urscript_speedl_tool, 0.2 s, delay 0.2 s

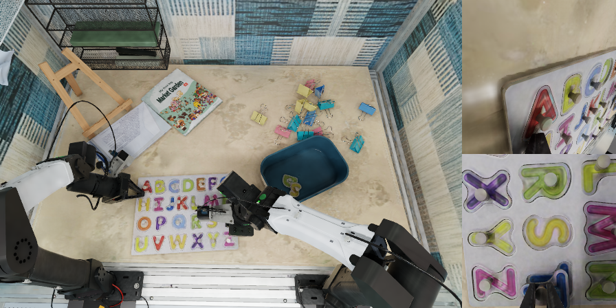R -13 761 122, -38 92 -2, 0 2 100, 8. L -280 773 206, 65 76 2, 76 -65 5, 0. Camera 791, -1 92 40, 100 1 0

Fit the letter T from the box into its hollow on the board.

speedl(in_tool([0.000, 0.000, 0.000, -0.01, 0.01, 0.00]), a=5) # right
rq_move(255) # right
speedl(in_tool([0.000, 0.000, 0.000, 0.00, 0.00, 0.00]), a=5) # left
rq_move(255) # left
